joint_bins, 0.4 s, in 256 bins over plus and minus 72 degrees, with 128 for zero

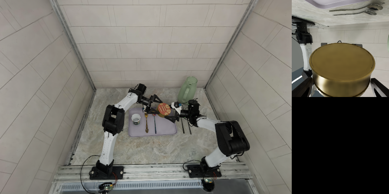R joints 9 93 43 24 -59 -25, 353 -100 156, 31 92 -25, -95 31 -4, 89. L joints -24 128 109 -48 72 -112, 371 -39 189, -30 -92 -27, 95 -31 2, 92. Camera -124 73 891, 65 -2 -76, -2 -100 1

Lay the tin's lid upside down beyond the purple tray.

128 128 128 128 128 128 233 127 128 127 131 128 127 240
